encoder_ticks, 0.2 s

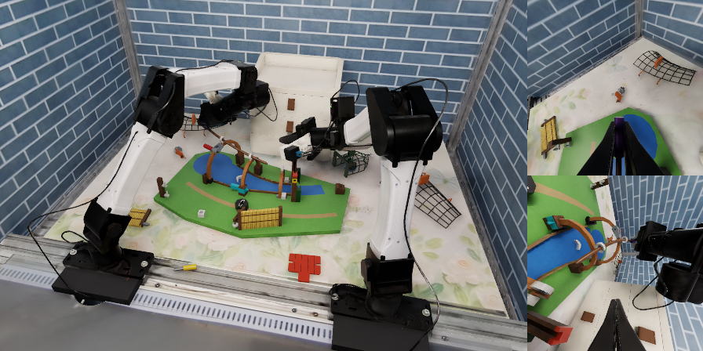R joints 19 104 57 16 -52 -109, 386 -41 160, 27 91 -32, 19 27 94, 0. L joints -31 134 123 -90 -52 -87, 431 210 164, 30 74 -60, 83 -52 -22, 12. Camera -467 -153 704, 77 15 -62, 20 -98 0
2260,3228,2700,2230,1461,807,0,1698,3571,3446,1026,1455,1056,12

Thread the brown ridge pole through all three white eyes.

2260,3228,2700,2230,1461,807,0,1684,3585,3465,994,1477,1012,0
